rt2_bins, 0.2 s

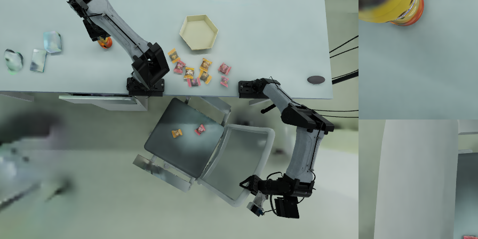R -516 -177 109, -25 44 -86, 59 78 23, 35. L 148 452 211, 20 16 -97, 39 -92 -7, 59. Camera -254 200 850, 8 -8 -99, 0 -100 8

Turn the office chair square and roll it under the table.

0 129 128 128 128 128 126 255 140 113 129 128 126 110 94
